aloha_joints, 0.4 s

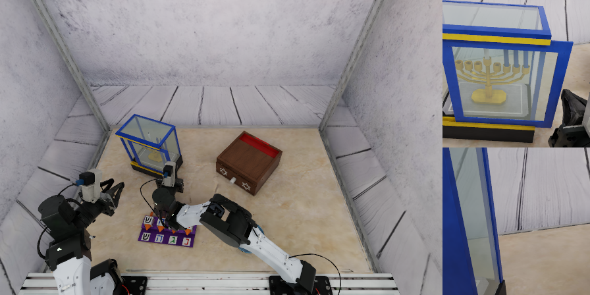R joints 64 149 99 59 72 -4, 398 137 125, 99 -16 5, -15 -99 -8, 0. L joints 29 28 28 -15 49 8, 247 291 247, 91 -36 -18, -36 -93 6, 39. Camera -141 -46 879, 65 0 -76, 0 -100 0
[0.505, 0.497, 0.485, -0.256, 0.854, 0.138, 0.43, 1.114, 2.593, 1.725, 1.024, 1.265, -0.077, 0.00]

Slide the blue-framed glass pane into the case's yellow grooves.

[0.505, 0.497, 0.485, -0.256, 0.854, 0.138, 0.43, 1.120, 2.698, 1.935, 0.820, 1.277, -0.066, 0.00]
